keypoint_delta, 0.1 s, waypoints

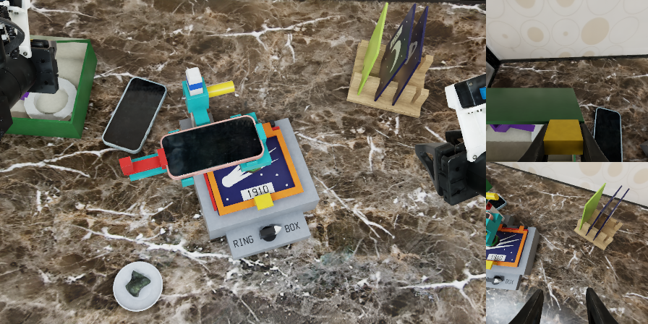R 284 610 297, -28 66 69, 92 0 38, 44. L -283 647 467, 5 55 83, 100 0 -6, 30. Camera 850, 3 92 40, 100 -4 0

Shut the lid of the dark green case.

R500500500505499501497499497 L496525472497505497506505497
